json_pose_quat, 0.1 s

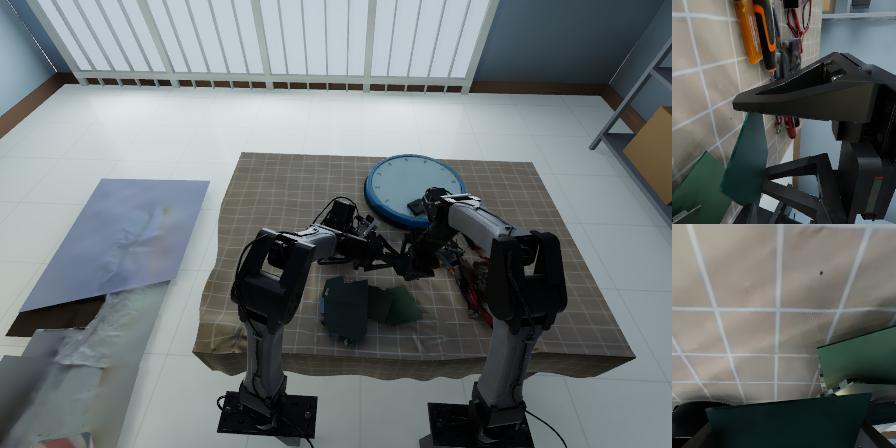R 361 -96 72, -5 37 -93, -100 -7 3, 74. L 353 -49 114, -2 -91 -40, 0 -40 91, 36. Camera -108 71 824, 63 4 -78, 5 -100 -1
{"right": {"position": [0.361, -0.096, 0.072], "rotation": [0.121, -0.715, 0.672, 0.149], "gripper": 0.074}, "left": {"position": [0.353, -0.049, 0.114], "rotation": [0.545, 0.838, -0.006, -0.010], "gripper": 0.036}}

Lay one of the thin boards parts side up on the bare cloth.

{"right": {"position": [0.366, -0.094, 0.084], "rotation": [0.145, -0.713, 0.671, 0.143], "gripper": 0.060}, "left": {"position": [0.360, -0.052, 0.102], "rotation": [0.541, 0.841, 0.006, -0.007]}}
